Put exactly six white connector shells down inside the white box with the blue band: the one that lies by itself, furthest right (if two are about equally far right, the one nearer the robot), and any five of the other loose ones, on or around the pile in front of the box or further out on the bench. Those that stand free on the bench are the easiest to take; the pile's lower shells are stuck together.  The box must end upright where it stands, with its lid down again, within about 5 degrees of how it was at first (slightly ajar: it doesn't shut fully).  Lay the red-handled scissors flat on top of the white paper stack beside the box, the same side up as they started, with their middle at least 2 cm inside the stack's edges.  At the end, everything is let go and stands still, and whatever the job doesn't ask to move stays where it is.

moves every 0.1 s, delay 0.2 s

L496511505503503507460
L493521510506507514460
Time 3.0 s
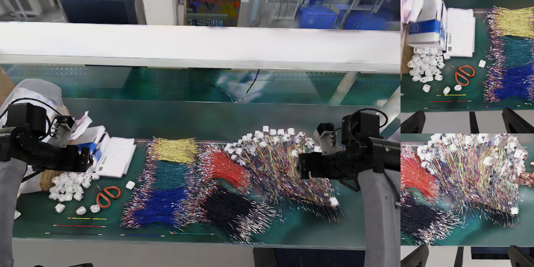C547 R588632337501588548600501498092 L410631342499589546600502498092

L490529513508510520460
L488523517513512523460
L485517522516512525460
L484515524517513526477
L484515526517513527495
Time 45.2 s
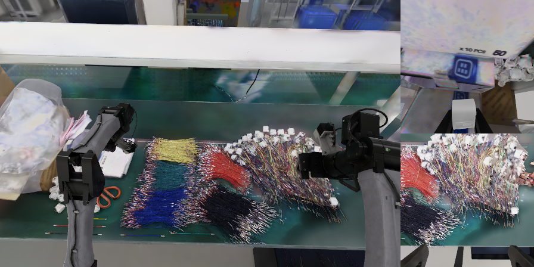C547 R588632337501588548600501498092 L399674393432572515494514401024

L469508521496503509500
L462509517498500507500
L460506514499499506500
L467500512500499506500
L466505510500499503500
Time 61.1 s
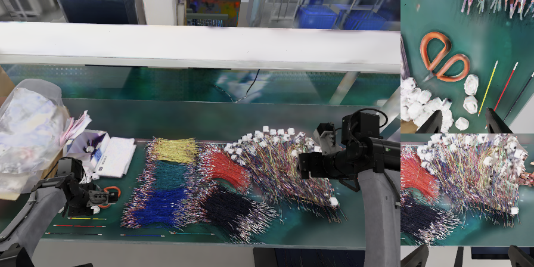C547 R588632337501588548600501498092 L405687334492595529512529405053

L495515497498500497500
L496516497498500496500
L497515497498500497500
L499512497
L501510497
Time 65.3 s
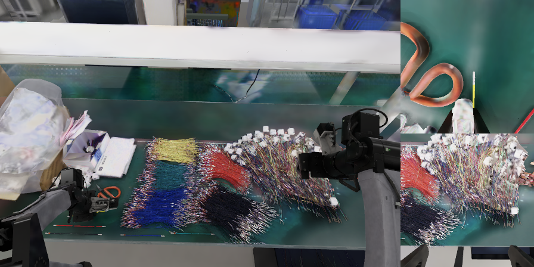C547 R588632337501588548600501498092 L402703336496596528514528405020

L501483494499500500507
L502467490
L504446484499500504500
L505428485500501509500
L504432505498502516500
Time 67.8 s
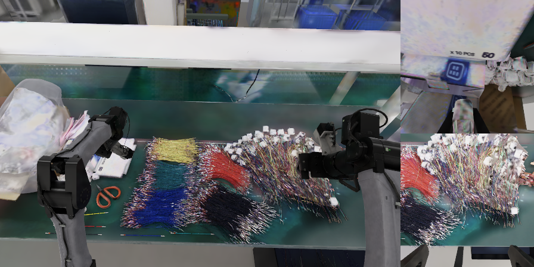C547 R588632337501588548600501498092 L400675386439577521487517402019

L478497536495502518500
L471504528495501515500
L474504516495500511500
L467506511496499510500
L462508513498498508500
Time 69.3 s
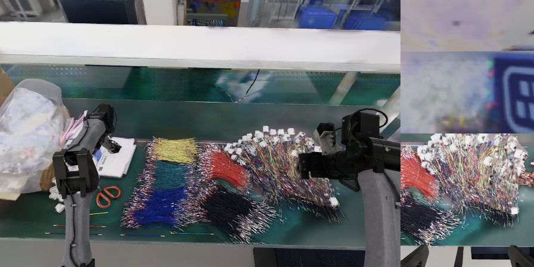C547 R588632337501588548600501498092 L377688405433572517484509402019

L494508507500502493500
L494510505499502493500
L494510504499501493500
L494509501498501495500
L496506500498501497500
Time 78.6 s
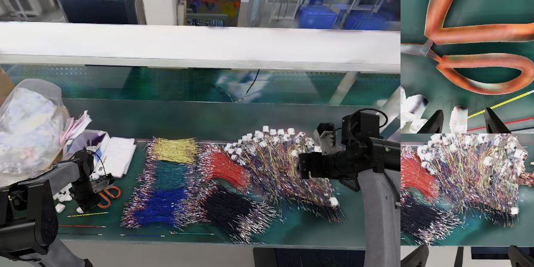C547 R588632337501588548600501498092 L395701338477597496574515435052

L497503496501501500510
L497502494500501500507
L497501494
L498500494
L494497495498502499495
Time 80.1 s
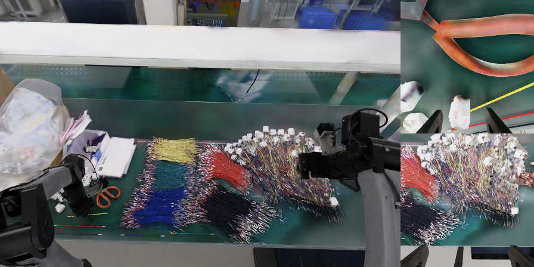C547 R588632337501588548600501498092 L390701334478597496576515436051

L498497500
L498497500
L498497501
L498497502
L499498503
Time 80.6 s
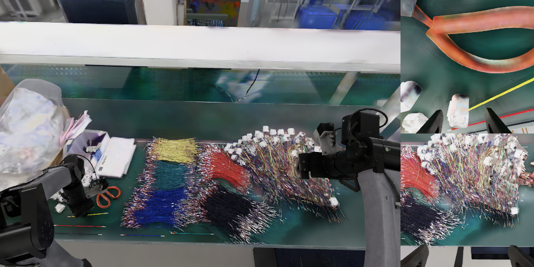C547 R588632337501588548600501498092 L390701333478598495574513434051

L499498503
L499499502
hold
hold
hold
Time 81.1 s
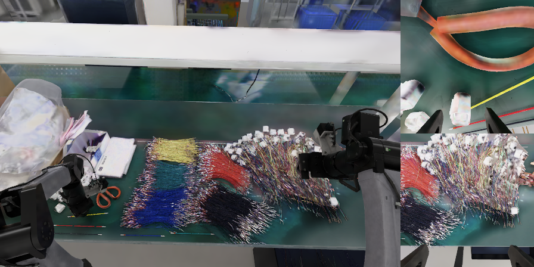C547 R588632337501588548600501498092 L390701334478597496574514434051

L499501500
L498502500
L498502500500500500495
L499502500500500501495
L499502501500500501494
L499502501500500501494
L500502501500500501494
L500502501500500500494
L500502501500500500494
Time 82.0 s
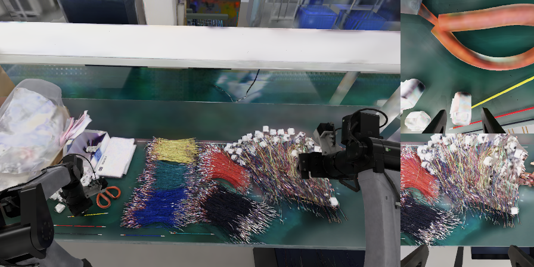C547 R588632337501588548600501498092 L389701334478597496574514434041

L500502501500500500494
L500502501500500500494
L500502501500500500494
L500502501500500500494
L500502500500500500494
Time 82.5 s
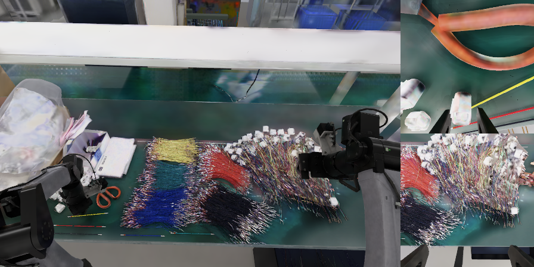C547 R588632337501588548600501498092 L389701334478597496574514434031

L500502500500500500494
L500502499500500500494
L500502499499500500494
L501502498499500500494
L501502498499500500494
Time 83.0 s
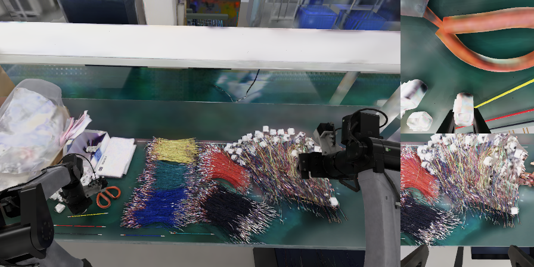C547 R588632337501588548600501498092 L389701334478597497574515434021

L501502498499500500495
L500502498499500500495
L503487499499500500507
L507471500
L511455509498503502500
L515443518499505504500
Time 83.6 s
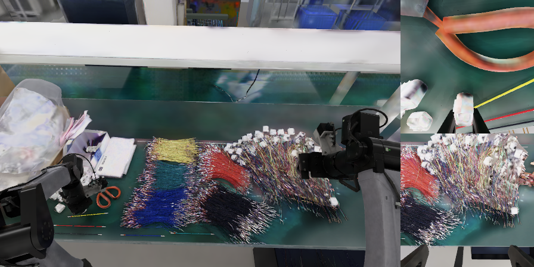C547 R588632337501588548600501498092 L389700334478597496574514434020

L515449525497510509500
L514461523493512512500
L508479509491509510500
L505487511489510511500
L504485515490512513500
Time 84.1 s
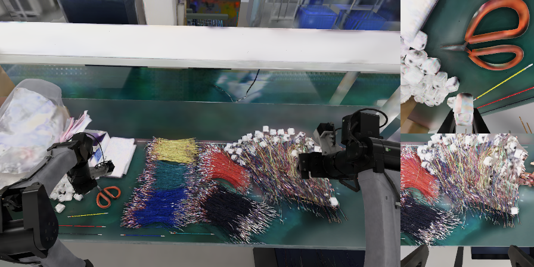C547 R588632337501588548600501498092 L396684348471596502563521425020

L502484516493510512500
L504482521493513513500
L502481522491515514500
L500484518492513512500
L501485521491515513500
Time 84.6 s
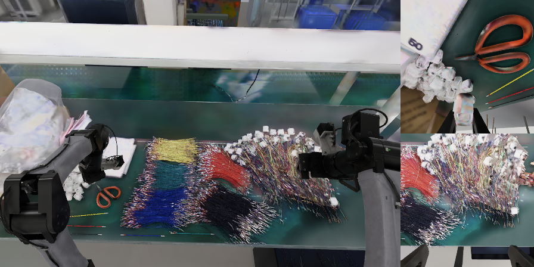C547 R588632337501588548600501498092 L399680357459591500550523416020

L500484522490516515500
L499485520491514513500
L498486522491515514500
L496484524490517515500
L495486520491514513500
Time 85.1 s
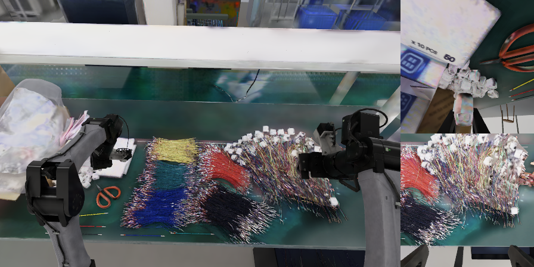C547 R588632337501588548600501498092 L401677369448585504531524408020

L495487524491516514500
L492487526489517516500
L493488522491514514500
L492490525491516515500
L490490528490518516500
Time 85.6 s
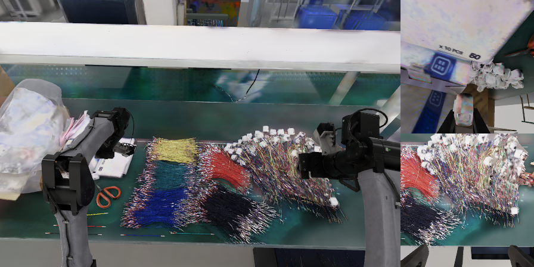C547 R588632337501588548600501498092 L401674381438578510512522403020

L491490525492515514500
L487493530493516515500
L484494534493517516500
L486494530495514513500
L480501528497508510500
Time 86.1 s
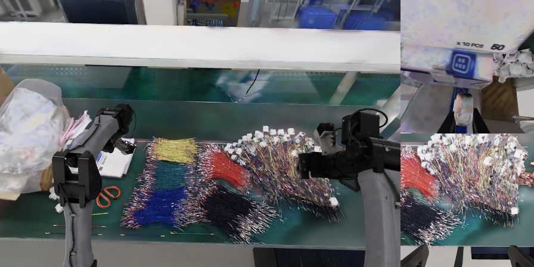C547 R588632337501588548600501498092 L398673391431570516491514401020

L471507525498502508500
L471507520499500507500
L466512516498498506500
L465515512498498505500
L472510512499498504500
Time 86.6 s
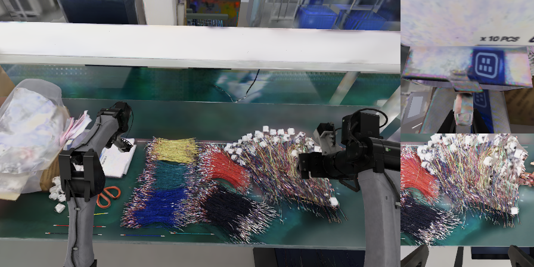C547 R588632337501588548600501498092 L392677400427566519483509402020

L469513508499498501500
L470512507499499499500
L474511505499500498500
L478514505499500494500
L484516506499500492500
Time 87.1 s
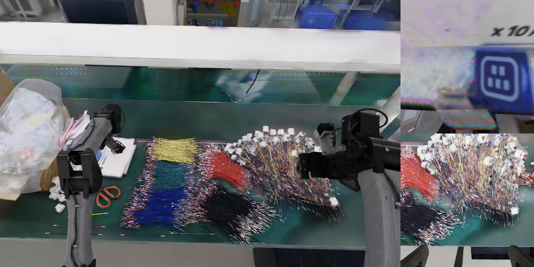C547 R588632337501588548600501498092 L381683402426566514486506401020

L488517507499501490500
L490515505498501491500
L493513502498501492500
L495512500497501492500
L496513498496501492500
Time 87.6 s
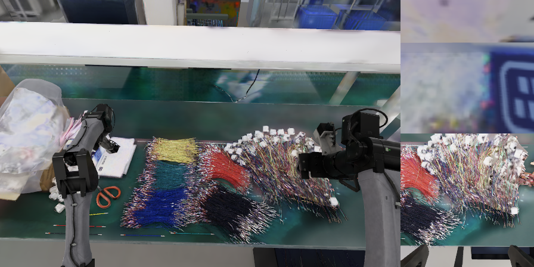C547 R588632337501588548600501498092 L375688404432572514488508401020

L496513498496501492500
L495514496496501492500
L496512495496501493500
L498509495496501495500
L499506496496501497500
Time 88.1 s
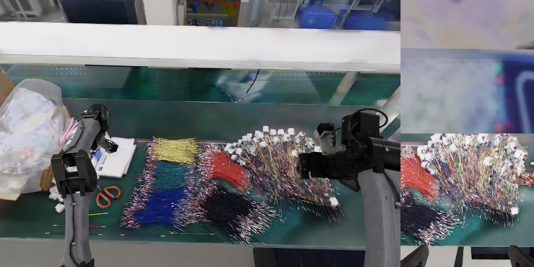C547 R588632337501588548600501498092 L374691405439578514489509401020

L499505497497501498500
L499504497497501498500
L499504496497501499500
L498503497497501499500
L498503497
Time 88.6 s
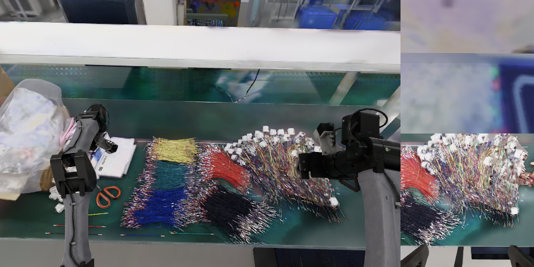C547 R588632337501588548600501498092 L374692405441580514488509401020

L498502498
hold
hold
hold
hold
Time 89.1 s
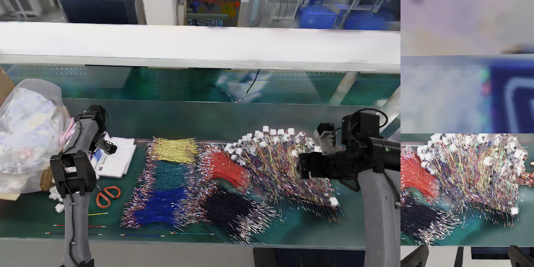C547 R588632337501588548600501498092 L373693404442580512488506401020

L501500501500500500521
L501500501500500500521
L501500501500500500512
hold
hold
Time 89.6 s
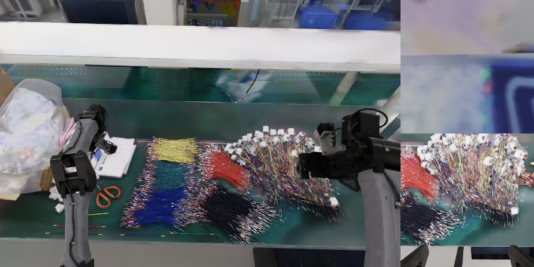C547 R588632337501588548600501498092 L373693404442580512488506401039

hold
L500490500501500506500
L500481501502500512500
L501475500502500515500
L503467501504500517500
L510462500505500518500
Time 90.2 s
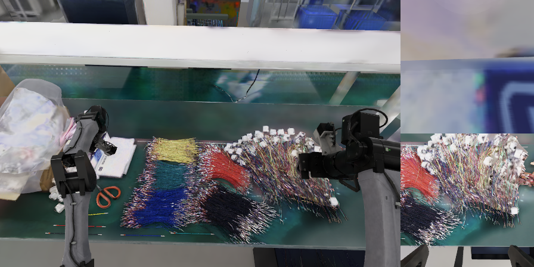C547 R588632337501588548600501498092 L373693403439579511488504401040

L518458500506501517500
L528455499507501514500
L534451500509501511500
L539450497510501507500
L539450492509501505500
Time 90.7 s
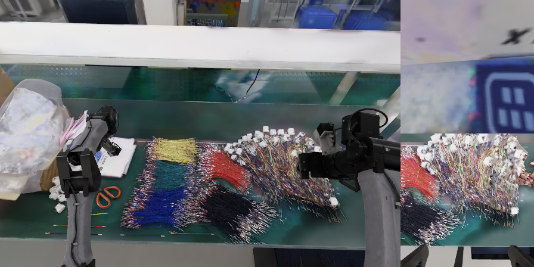C547 R588632337501588548600501498092 L379688403428568512484501401040

L537451488508501503500
L527457474510496499500
L518464461512492494500
L509470463512491494500
L506473466516489490500
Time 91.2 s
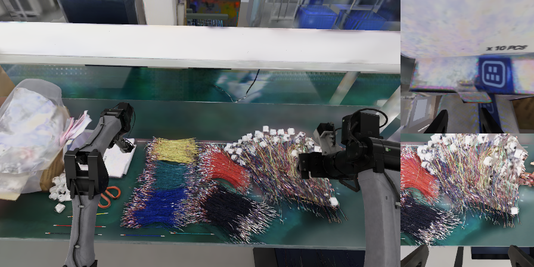C547 R588632337501588548600501498092 L395679401428567518479505402040

L504479467520488487500
L504486470517489488500
L502485470520488486508
L501485470522487485508
L500487472519488486505
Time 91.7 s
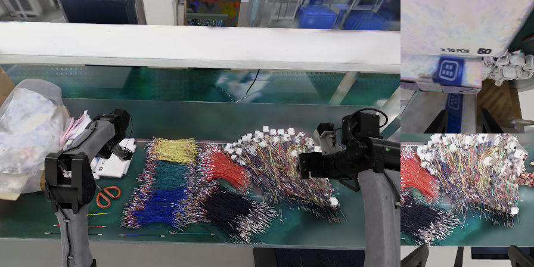C547 R588632337501588548600501498092 L398676384434574516491513401041

L501485472520487486500
L502487471521487485500
L503491473519488486500
L502489471519487485500
L503490471521487484500
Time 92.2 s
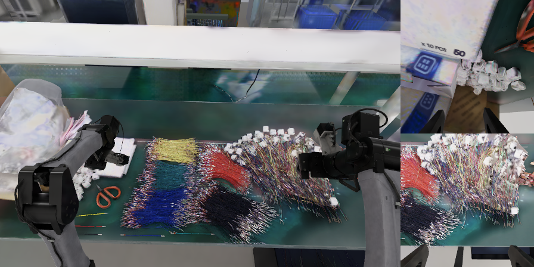C547 R588632337501588548600501498092 L397676370444581517507525403047

L503492474518488486500
L503491472519488486500
L504492472520487485500
L503495473517489486500
L501494473518488485500
